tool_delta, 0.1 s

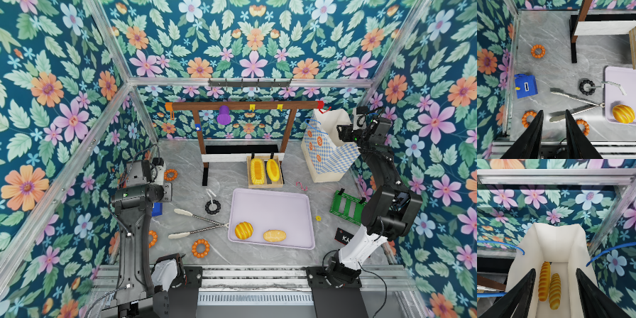R 489 596 670, -9 34 93, 100 0 10, 61. L -266 644 367, 0 83 56, 100 0 0, 31. Camera 901, 1 78 63, 100 -1 0

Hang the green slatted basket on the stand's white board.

R502501497500500500501 L500500500500500500499
